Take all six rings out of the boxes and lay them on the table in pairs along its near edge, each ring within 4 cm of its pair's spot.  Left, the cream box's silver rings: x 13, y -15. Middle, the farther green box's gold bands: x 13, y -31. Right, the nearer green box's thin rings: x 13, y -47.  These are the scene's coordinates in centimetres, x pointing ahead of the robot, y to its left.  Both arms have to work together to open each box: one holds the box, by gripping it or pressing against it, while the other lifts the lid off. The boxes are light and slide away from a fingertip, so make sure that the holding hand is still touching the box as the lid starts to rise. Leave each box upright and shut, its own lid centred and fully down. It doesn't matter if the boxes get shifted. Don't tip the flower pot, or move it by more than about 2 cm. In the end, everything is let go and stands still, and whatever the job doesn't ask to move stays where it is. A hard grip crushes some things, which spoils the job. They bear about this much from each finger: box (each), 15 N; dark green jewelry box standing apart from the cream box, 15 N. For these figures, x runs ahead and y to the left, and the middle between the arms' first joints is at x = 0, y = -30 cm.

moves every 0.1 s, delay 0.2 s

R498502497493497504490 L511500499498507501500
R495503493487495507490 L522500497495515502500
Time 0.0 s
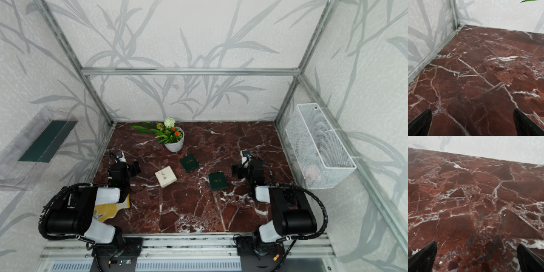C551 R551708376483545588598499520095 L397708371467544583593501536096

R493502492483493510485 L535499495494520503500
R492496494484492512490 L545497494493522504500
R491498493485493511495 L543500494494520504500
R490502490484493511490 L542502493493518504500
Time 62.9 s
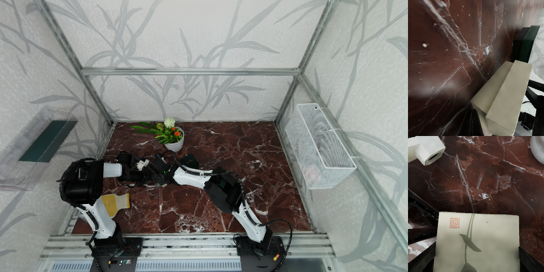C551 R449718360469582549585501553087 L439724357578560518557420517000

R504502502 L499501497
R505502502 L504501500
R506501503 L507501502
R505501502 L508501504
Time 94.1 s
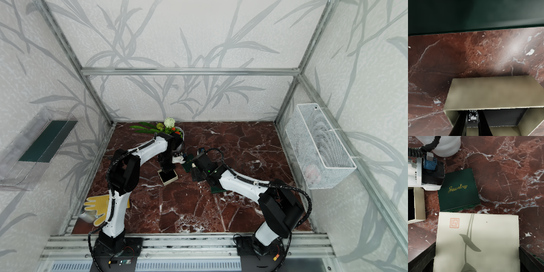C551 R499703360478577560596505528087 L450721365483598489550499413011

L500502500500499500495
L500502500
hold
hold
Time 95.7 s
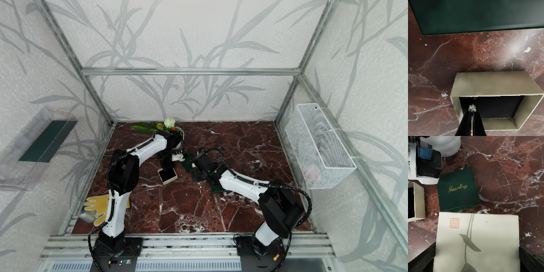C551 R499703360478577560596505528087 L450717366483598490550500414003

L499471494
L499477493
L500478495
L501479497
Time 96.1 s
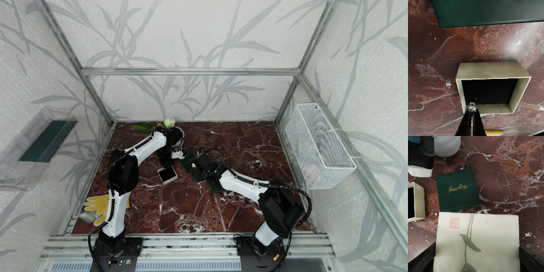C551 R499703360478577560596505528087 L450712366483598489550499414003

L501479498
L502481498
L501485498
L501489498
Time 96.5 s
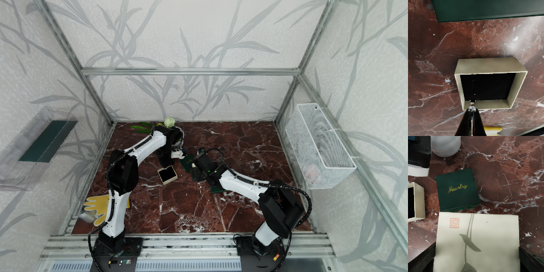C551 R499703360478577560596505528087 L450710366482598488551499414003

L502495499
L502500500
L502502500
L502502501
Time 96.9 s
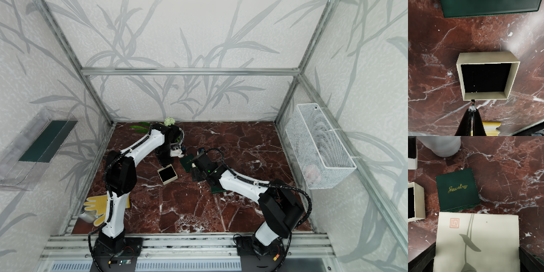C551 R499703360478577560596505528087 L450706365483598490551500414003

L501502501
L501502501
L501503501
L501503501
L500503501
L500502501
L501502501
L493499493505495503500
L486496486510490505500
L478492474514487507500
L476484471517486507500
L480484477518487506500
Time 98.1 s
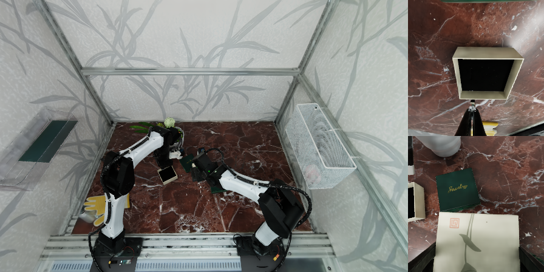C551 R499703360478577560596505528087 L447708361480598490555503417003

L484490475517487506500
L487497471515487507500
L488500466514487507500
L494501465515486507500
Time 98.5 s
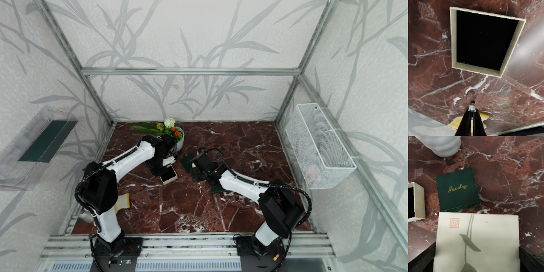C551 R499703360478577560596505528087 L441703351475597502564518425003

L499502464516485507500
L502504465516485507500
L505508465516484507500
L506509466516483507500
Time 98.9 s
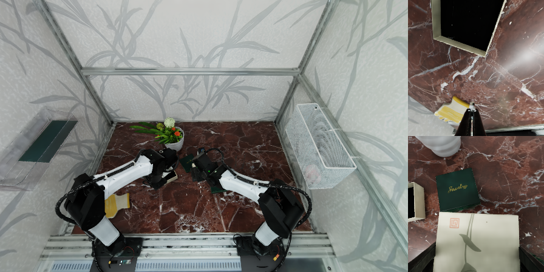C551 R499703360478577560596505528087 L442704337468594510569530435003

L507510467516483507500
L507510466516482507500
L506510465516481508500
L503512465514481510500
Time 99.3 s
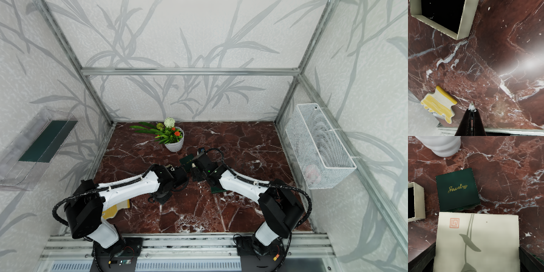C551 R499703360478577560596505528087 L448707325463591518574541447003

L499518468513483511500
L495520474512484510500
L493519480511487509500
L491514487509489508500
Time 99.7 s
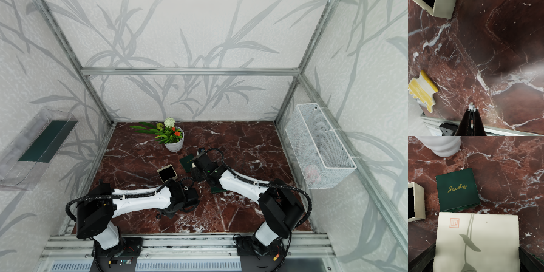C551 R499703360478577560596505528087 L454711314456587523579549463003

L490514493506493507500
L489514496504496506500
L489514498503498505500
L490514498502500505500
